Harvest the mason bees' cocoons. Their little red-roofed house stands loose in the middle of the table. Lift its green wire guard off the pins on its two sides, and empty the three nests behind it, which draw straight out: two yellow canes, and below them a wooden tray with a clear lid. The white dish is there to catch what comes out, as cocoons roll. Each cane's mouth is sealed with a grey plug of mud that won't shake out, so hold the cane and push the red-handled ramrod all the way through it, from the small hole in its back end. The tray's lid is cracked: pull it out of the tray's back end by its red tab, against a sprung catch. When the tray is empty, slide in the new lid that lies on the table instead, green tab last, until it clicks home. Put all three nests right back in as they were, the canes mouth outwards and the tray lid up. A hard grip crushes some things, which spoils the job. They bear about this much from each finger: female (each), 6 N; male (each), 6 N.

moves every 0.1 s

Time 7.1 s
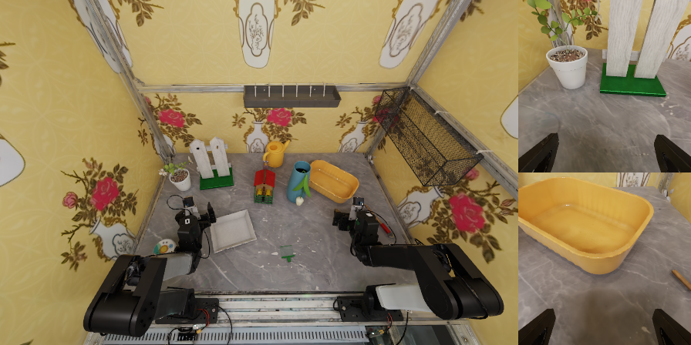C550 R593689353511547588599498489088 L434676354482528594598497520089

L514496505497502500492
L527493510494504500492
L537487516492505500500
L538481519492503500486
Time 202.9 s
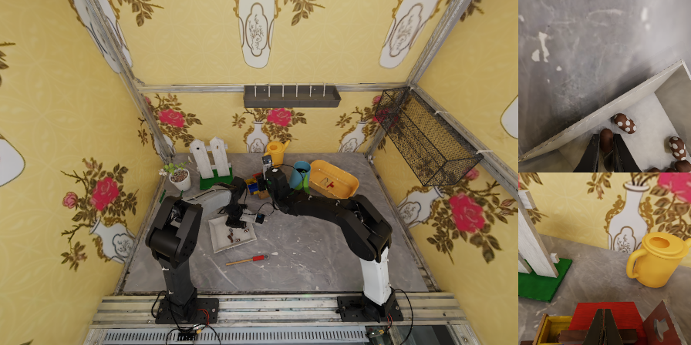C550 R502664390468532589594500534000 L481699340524597492474498403012

R506539490489499490500 L500499500
R506539490489499490500
R506539490489499490500
R506538490489499490500 L501485500
R506539490489499490500 L501472500
R507539490489499490500 L487461504502496494500
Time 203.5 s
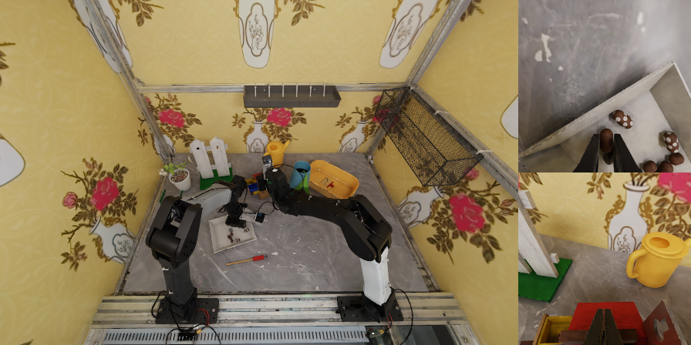C550 R502664390468532589594500534000 L481697340524597490474496403012

R506539490489499490500 L473456508504492489500
R506539490489499490500 L464458514505490485500
R506539490489499490500 L463462520505490484500
R506539490489499490500 L473471519504494485500
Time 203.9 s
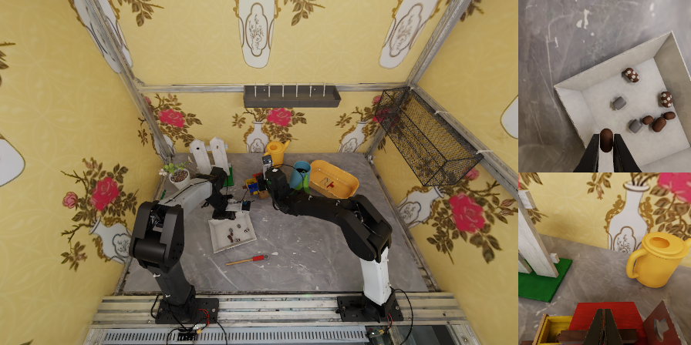C550 R502664390468532589594500534000 L469687345535593497488501401012

R506539490489499490500 L484472525504495485500
R506539490489499490500 L490470533504494485500
R506539490489499490500 L493474533503493486500
R506539490489499490500 L498478535501492486500
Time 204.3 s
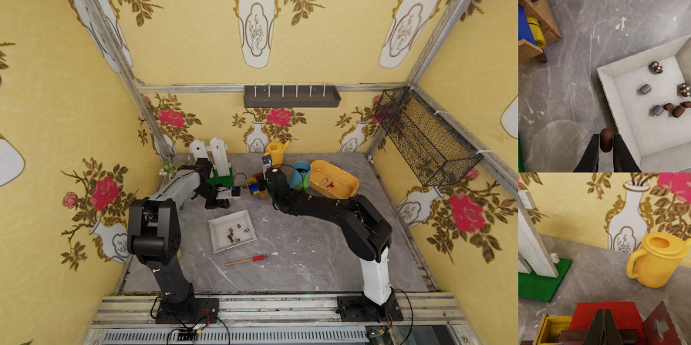C550 R502664390468532589594500534000 L464680356547588503497505400012

R506539490489499490500 L504478535500490486500
R507539490489499490500 L508478534500490487500
R506539490489499490500 L515477534500489486500
R506539490489499490500 L520477533499488486500
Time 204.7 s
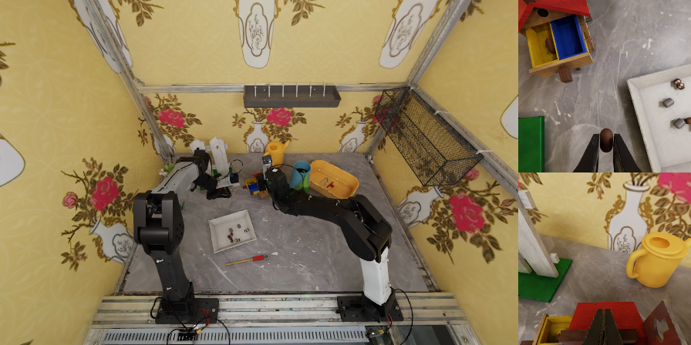C550 R502664390468532589594500534000 L466676366556583508508504400012

R506539490489499490500 L523478534499488486500
R507539490489499490500 L530479533500488486500
R506539490489499490500 L534480532501489487500
R506539490489499490500 L535481529502490488500
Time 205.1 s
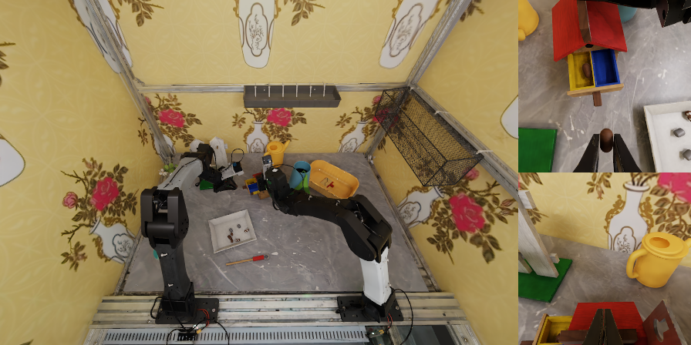C550 R502664390468532589594500534000 L473672374563577512520499402012

R506539490489499490500 L528482526503492490500
R506539490489499490500 L523486523504492490500
R506539490489499490500 L520488520504493491500
R506539490489499490500 L519490518505494492500
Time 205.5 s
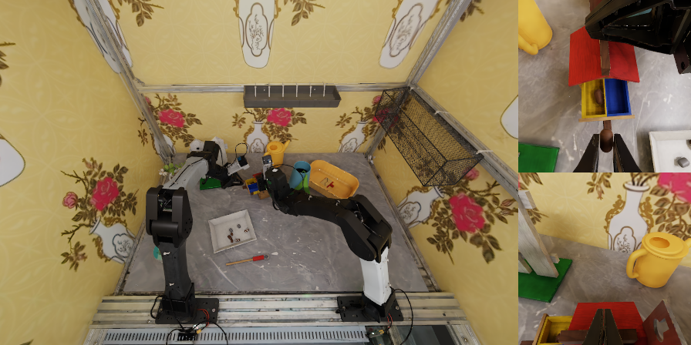C550 R502664390468532589594500534000 L479671379566573516527497404012

R506539490489499490500 L518493514504495493500
R506539490489499490500 L516496511504496493500
R506538490489499490500 L514496510504496494500
R507539490489499490500 L512495510504497494500
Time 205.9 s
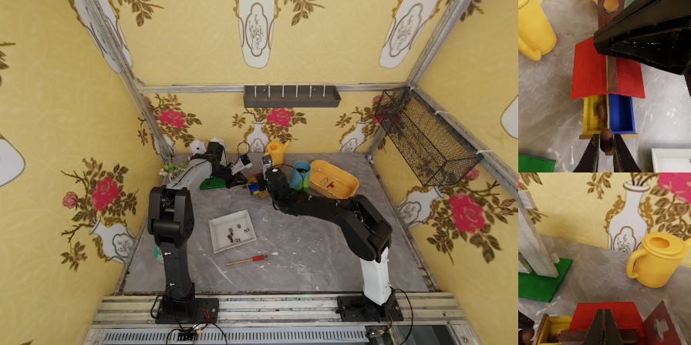C550 R502664390468532589594500534000 L483671381569570519531495405012

R506539490489499490500 L513492510505497495500
R506539490489499490500 L513491510505498495500
R506539490489499490500 L510493508505499496500
R506539490489499490500 L507492507505500497500
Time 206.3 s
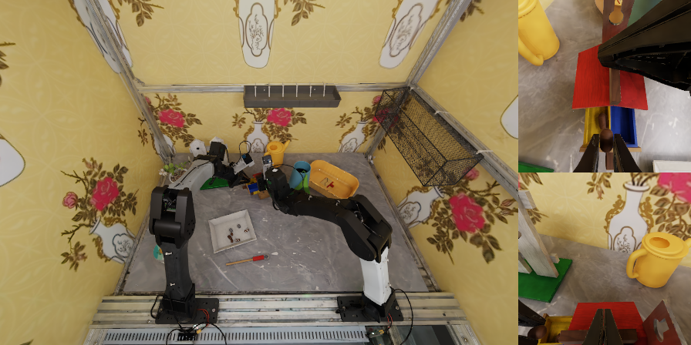C550 R502664390468532589594500534000 L486671382570568521534494406012

R506539490489499490500 L504493506505500497500
R506538490489499490500 L503494505505500497500
R506539490489499490500 L503494504505500498500
R506539490489499490500 L503494504504501498500
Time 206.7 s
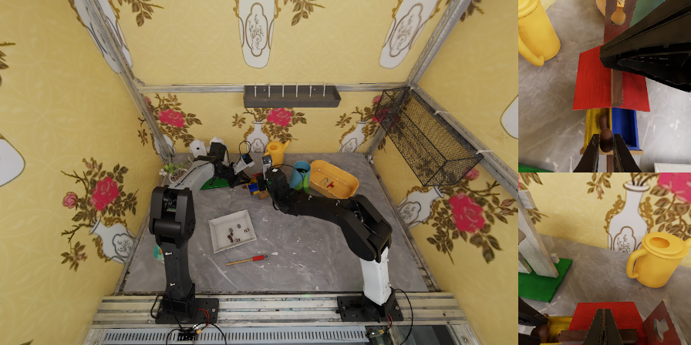C550 R502664390468532589594500534000 L487671383570568522535494406012

R506539490489499490500 L503492504504501498500
R506539490489499490500 L503492503504501498500
R506539490489499490500 L502493503503500499500
R506539490489499490500 L501494501
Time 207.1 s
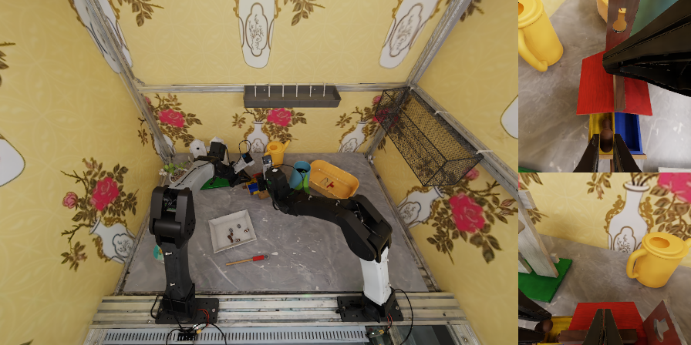C550 R502664390468532589594500534000 L487671384571566524534497406012

R506539490489499490500 L500496499
R506539490489499490500 L500496499
R506539490489499490500 L500497499
R507539490489499490500 L500497499
R507539490489499490500 L500497499
R506539490489499490500 L499497499
R506539490489499490500 L499497499
R506539490489499490500 L499498499
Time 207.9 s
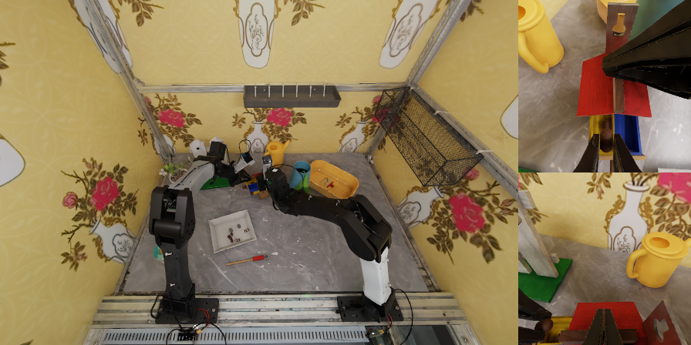C550 R502664390468532589594500534000 L487670384572565524534497406012

R506539490489499490500
R506539490489499490500
R506539490489499490500 L499502499
R506539490489499490500
R506539490489499490500
R506538490489499490500 L500506500
R506539490489499490500 L500509500
R506539490489499490500 L500511500
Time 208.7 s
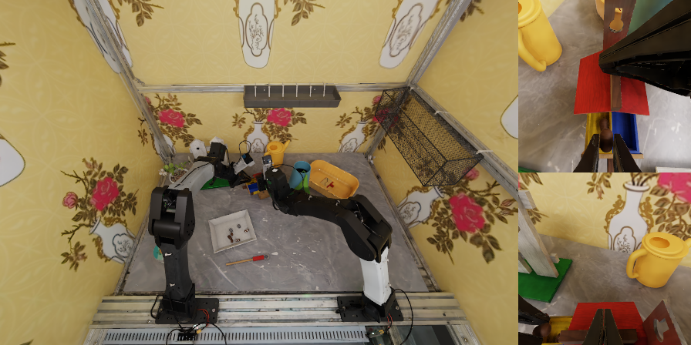C550 R502664390468532589594500534000 L487671383571566523534496406012

R506539490489499490500 L500508502
R506539490489499490500 L501508504
R506539490489499490500 L501508504
R507539490489499490500 L501510504
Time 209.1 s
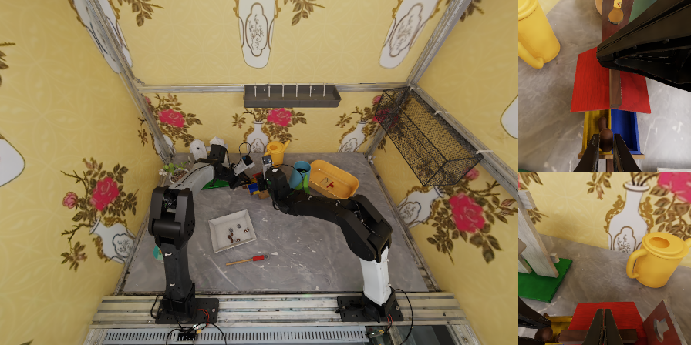C550 R502664390468532589594500534000 L487673382571566523534496406012

R507539490489499490500 L500510504
R506539490489499490500 L500507505
R506539490489499490500 L501505505
R506539490489499490500 L501505504
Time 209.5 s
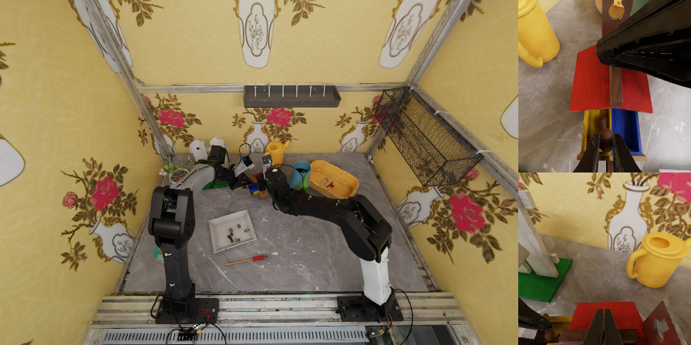C550 R502664390468532589594500534000 L487674383572566524534497406012

R506539490489499490500 L500505504
R506539490489499490500 L501505503
R506539490489499490500 L500505503
R506539490489499490500 L500506502
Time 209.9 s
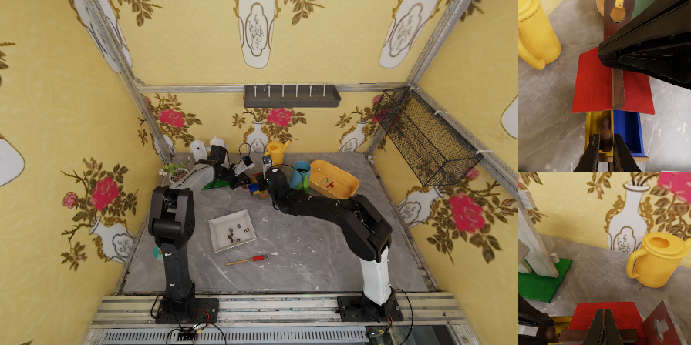C550 R502664390468532589594500534000 L487673383572565524534498406012

R506539490489499490500 L500506501
R506539490489499490500 L500506501
R506539490489499490500 L500506500
R506539490489499490500 L500506500
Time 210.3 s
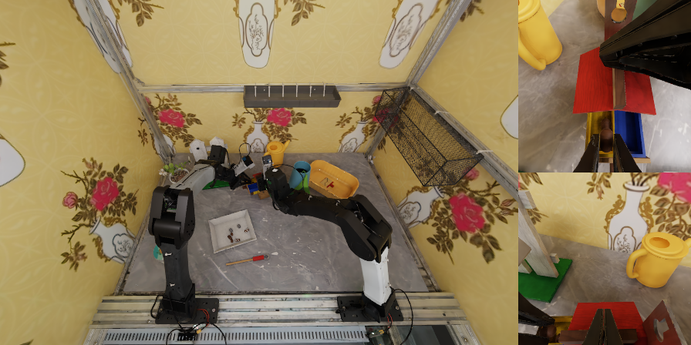C550 R502664390468532589594500534000 L487674383572565525534498406012

R506539490489499490500 L500505500
R506539490489499490500 L500503500
R506539490489499490500
R506539490489499490500
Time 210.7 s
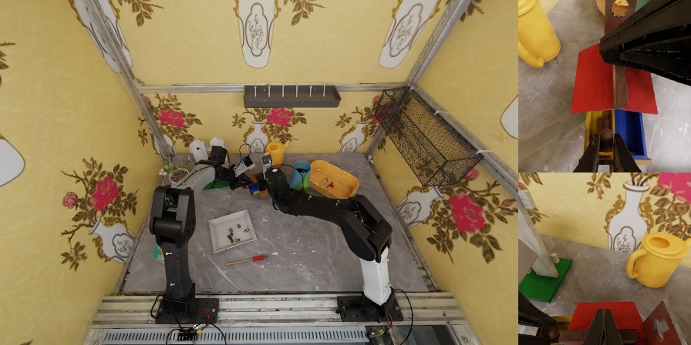C550 R502664390468532589594500534000 L487675383572565524534497406012

R506539490489499490500
R507539490489499490500 L499500500500500500510
R506539490489499490500 L500500500500500500510
R506539490489499490500 L500500500500500500506
